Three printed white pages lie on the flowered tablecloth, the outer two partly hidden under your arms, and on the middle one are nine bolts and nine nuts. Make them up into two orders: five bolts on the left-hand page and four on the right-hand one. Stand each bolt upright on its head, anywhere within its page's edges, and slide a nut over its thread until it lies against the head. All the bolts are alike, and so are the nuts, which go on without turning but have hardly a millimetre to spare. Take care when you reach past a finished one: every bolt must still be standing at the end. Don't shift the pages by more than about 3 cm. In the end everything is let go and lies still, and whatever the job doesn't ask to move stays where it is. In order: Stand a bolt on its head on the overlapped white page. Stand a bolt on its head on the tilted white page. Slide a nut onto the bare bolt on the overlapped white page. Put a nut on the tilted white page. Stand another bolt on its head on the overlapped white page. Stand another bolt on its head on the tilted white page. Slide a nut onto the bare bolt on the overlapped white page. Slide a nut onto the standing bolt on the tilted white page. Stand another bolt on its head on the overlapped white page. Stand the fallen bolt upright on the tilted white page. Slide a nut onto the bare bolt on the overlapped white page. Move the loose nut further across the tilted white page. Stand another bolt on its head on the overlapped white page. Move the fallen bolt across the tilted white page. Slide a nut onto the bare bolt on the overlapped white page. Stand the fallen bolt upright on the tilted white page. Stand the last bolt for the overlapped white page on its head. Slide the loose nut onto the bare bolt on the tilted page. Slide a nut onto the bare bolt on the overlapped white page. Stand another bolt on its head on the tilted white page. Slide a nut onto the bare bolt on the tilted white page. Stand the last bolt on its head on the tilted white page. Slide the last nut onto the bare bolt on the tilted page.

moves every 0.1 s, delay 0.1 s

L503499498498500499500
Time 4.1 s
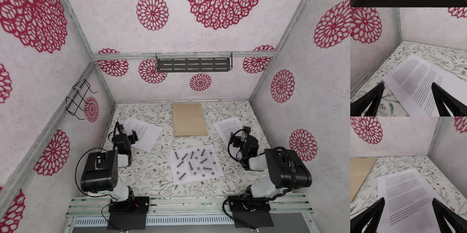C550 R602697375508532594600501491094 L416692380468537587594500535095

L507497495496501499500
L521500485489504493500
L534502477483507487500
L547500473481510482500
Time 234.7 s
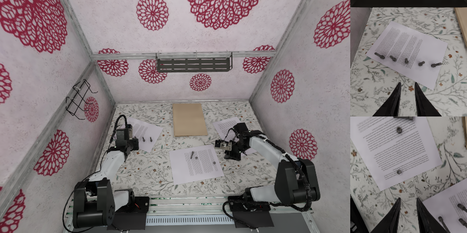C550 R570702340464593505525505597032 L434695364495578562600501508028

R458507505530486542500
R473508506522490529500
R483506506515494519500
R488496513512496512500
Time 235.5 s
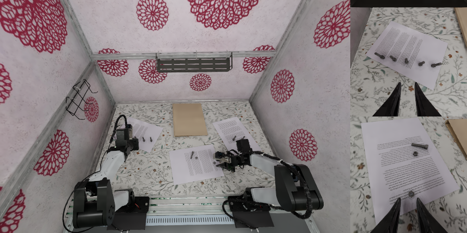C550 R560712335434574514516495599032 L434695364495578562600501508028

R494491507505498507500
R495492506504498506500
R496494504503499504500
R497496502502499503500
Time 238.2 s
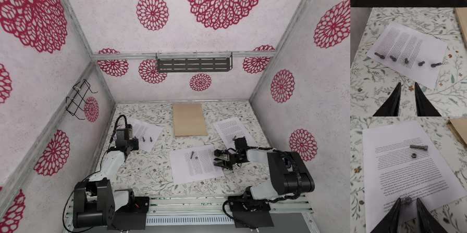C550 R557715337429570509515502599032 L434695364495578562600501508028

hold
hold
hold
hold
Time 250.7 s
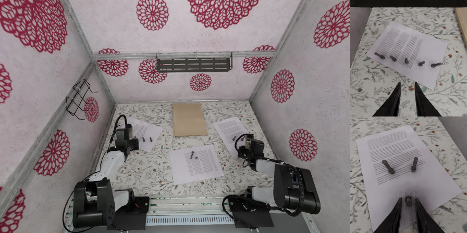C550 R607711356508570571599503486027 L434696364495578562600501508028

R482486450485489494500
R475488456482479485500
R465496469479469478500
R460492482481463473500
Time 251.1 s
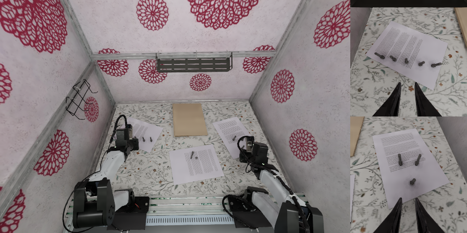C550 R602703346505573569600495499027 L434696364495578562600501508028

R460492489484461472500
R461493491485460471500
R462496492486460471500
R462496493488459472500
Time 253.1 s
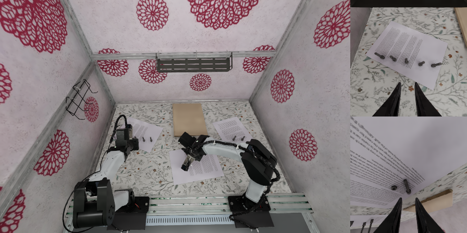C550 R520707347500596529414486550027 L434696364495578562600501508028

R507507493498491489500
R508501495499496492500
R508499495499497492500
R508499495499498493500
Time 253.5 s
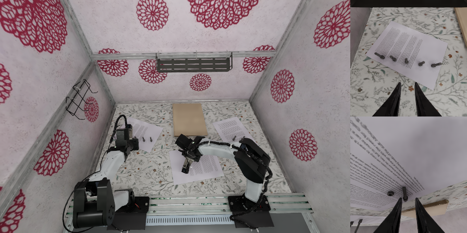C550 R518710346502596528409491540027 L434696364495578562600501508028

R508499495499499493500
R508499495499499493500
R508499495499499493500
R509500495498499494500
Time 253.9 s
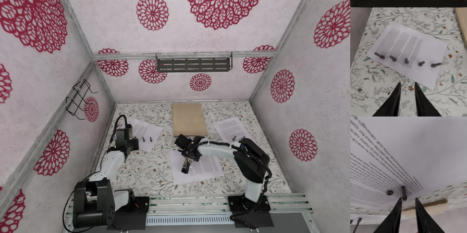C550 R518710346503596529408491539027 L434696364495578562600501508028

R508501495498500496500
R506501497498500497500
R503501498
hold
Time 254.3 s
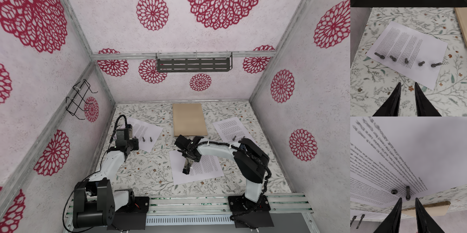C550 R520710345508596527408496539027 L434696364495578562600501508028

hold
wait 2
R498504499500500499500
R497508498499499498500
R497512498498499497500
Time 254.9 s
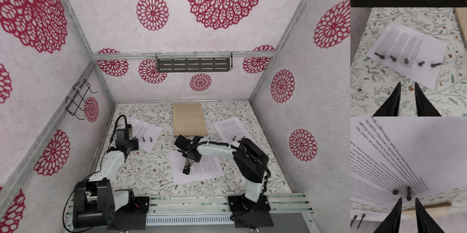C550 R520711345509596527408498539027 L434696364495578562600501508028

R498514498498499497500
R499510499498499497500
R499507499
R499503499
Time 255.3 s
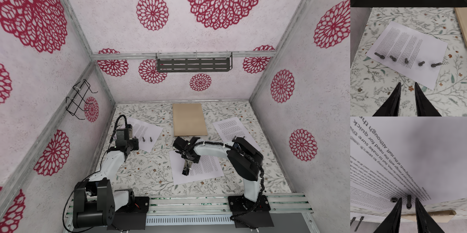C550 R520715344512596524408502538027 L434696364495578562600501508028

hold
hold
hold
R500501499500500500472
R500501499500500500472
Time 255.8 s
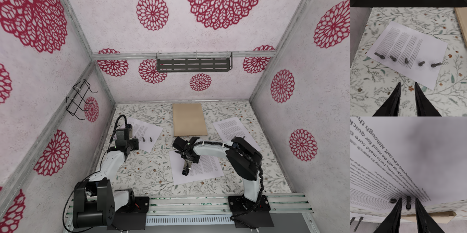C550 R519715344512596524407502538018 L434696364495578562600501508028

R500501499500500500490
R500501499500500500494
R500501500500500500494
R501501500500500500494
R503495499499500499494
R505489498
R509474502504510502494
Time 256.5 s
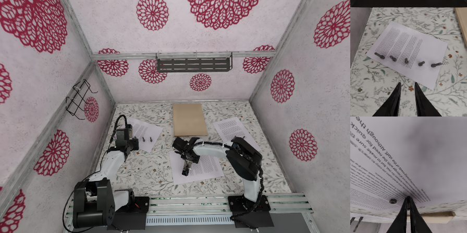C550 R519715344512596524407503537006 L434696364495578562600501508028

R511460507510519507494
R516453513518533515494
R521453517525543521494
R529465516526548523494
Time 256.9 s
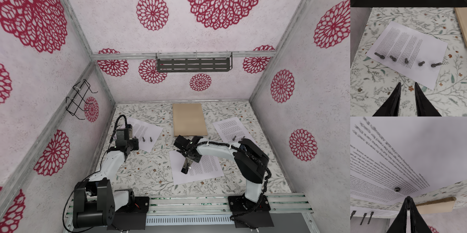C550 R522707345511594531415492552006 L434696364495578562600501508028

R532474518526549525494
R532478520526548527494
R532478522527547530494
R530478522529546532494
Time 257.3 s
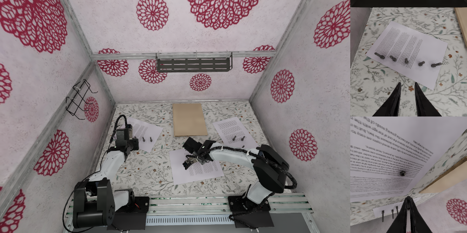C550 R535701347511588546447466578006 L434696364495578562600501508028

R530478522529546533494
R529479522530545534494
R530479523531544536494
R530479522532543537494
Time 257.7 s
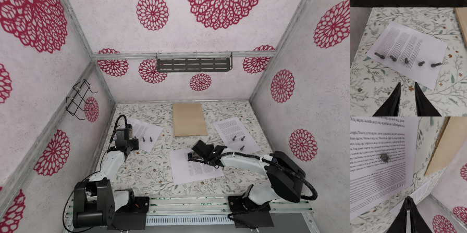C550 R547698350513579560493440580007 L434696364495578562600501508028

R530479522533542538494
R529478523534541539494
R530478523535540540494
R530477522536539542494
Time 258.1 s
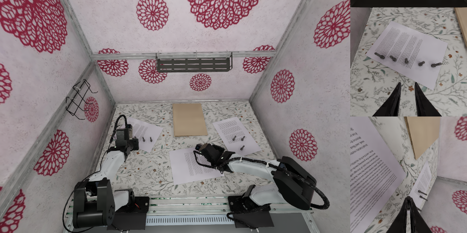C550 R560697352519567572538427557007 L434696364495578562600501508028

R530476522538538542494
R530475521540537543494
R530475521541536544494
R531475520543534544494
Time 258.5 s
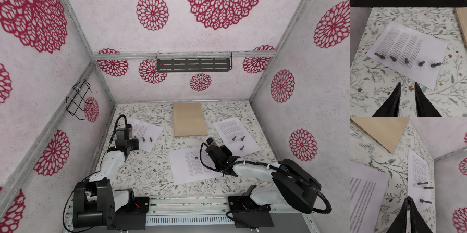C550 R572698354527553580573435518007 L434696364495578562600501508028

R531475520544533544494
R531477519545532544494
R531476519547531544494
R531480516546529542494
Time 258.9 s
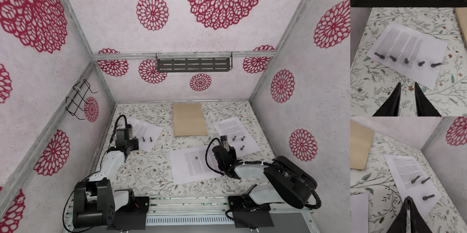C550 R583699356538538584590463476007 L434696364495578562600501508028

R531484514545527538494
R524493509533519527494
R517499505521513516494
R508496504515508510494
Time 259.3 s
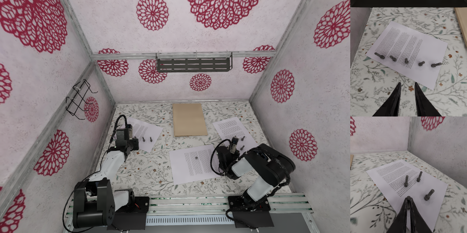C550 R591704358550528582586493450007 L434696364495578562600501508028

R505495505511505507494
R504495505508504505494
R503496504507504504494
R503498504505504503494
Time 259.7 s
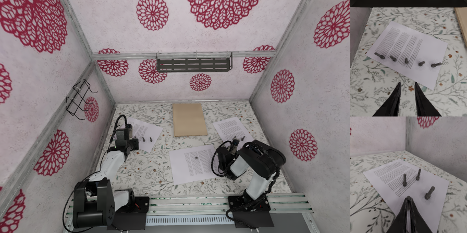C550 R592706358551526582585497448007 L434696364495578562600501508028

R503500504504503503494
R502500503503502503494
R502500502503501503494
R501500502502501503494
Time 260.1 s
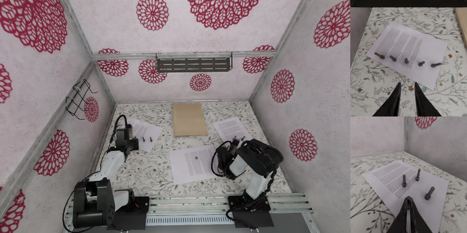C550 R593706358553525581584498446007 L434696364495578562600501508028

R501500502502501503494
R501500502502501503494
R501500502502501503494
R501500502502501502494
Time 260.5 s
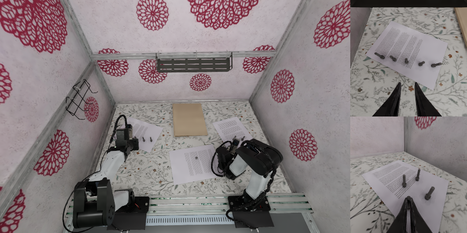C550 R593706358553525581584499445007 L434696364495578562600501508028

R501500502
R501500502
hold
hold
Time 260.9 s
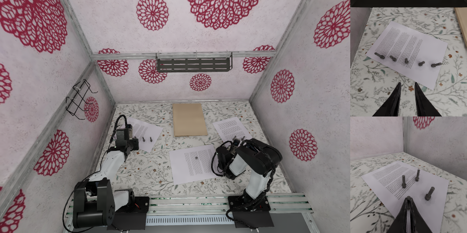C550 R593706358554524581583501444007 L434696364495578562600501508028

hold
hold
R499500500500499500519
R499500500500499500519
R499500500500499500514
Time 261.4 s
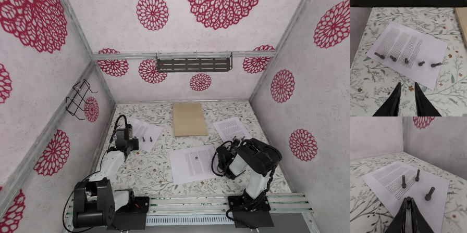C550 R593707359553525581583501445017 L434696364495578562600501508028

R500497500
R501497499
R501497499
R500494495498501498508
R500492491496502496508
